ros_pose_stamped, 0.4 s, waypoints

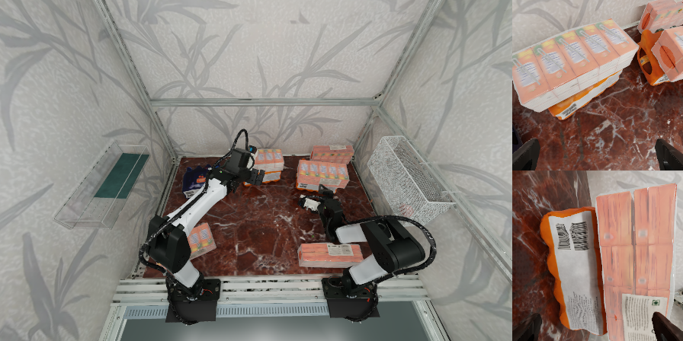R 383 -246 114, 96 -2 -27, 27 -14 95, 92. L 416 69 252, 67 -38 -64, -45 -89 6, 93. Camera -116 57 901, 64 0 -77, -1 -100 -1
right_pose: {position: {x: 0.3829, y: -0.2455, z: 0.1137}, orientation: {x: 0.606, y: 0.519, z: 0.449, w: 0.403}}
right_gripper: {position: 0.0920}
left_pose: {position: {x: 0.4157, y: 0.0686, z: 0.2519}, orientation: {x: 0.884, y: -0.198, z: 0.406, w: 0.123}}
left_gripper: {position: 0.0928}

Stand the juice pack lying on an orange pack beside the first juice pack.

right_pose: {position: {x: 0.3888, y: -0.2627, z: 0.1367}, orientation: {x: 0.577, y: 0.493, z: 0.418, w: 0.500}}
right_gripper: {position: 0.0919}
left_pose: {position: {x: 0.4109, y: 0.1096, z: 0.2556}, orientation: {x: 0.888, y: -0.199, z: 0.404, w: 0.089}}
